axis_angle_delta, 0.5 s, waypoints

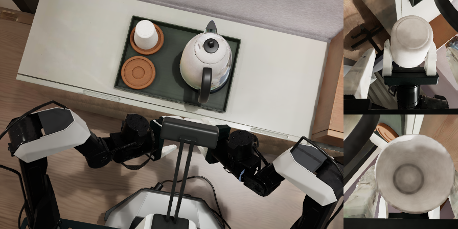R 283 -49 391, 50 61 -62, -80 5 -60, 74. L 263 28 422, 42 -66 -62, 80 -5 60, 88. Camera 129 13 1596, 16 3 -99, 17 -99 0

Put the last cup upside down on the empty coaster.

right position: 0.0 0.0 0.0; gripper: 3.4
left position: 2.0 -3.4 -3.4; rotation: -0.61 0.75 -0.27 0.1; gripper: 8.5
